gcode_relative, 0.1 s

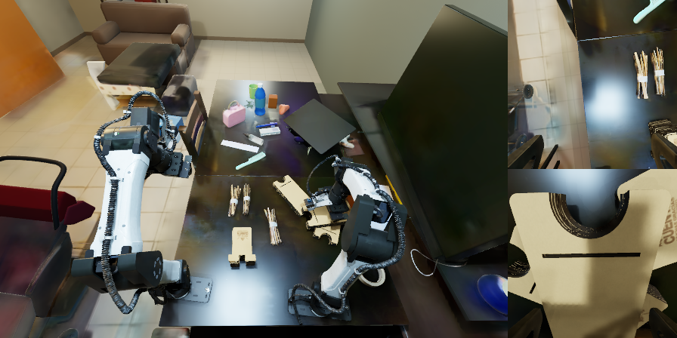R 314 -280 82, -1 0 -100, 97 24 -1, 93. L 273 274 297, 44 -1 -90, 0 -100 2, 94. Camera -111 -1 798, 64 4 -77, 10 -99 3

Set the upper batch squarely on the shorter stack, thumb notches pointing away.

T1 G91 G1 X-0.3 Y0.3 Z0.4 A0.0 B0.0 C0.0 S94.0
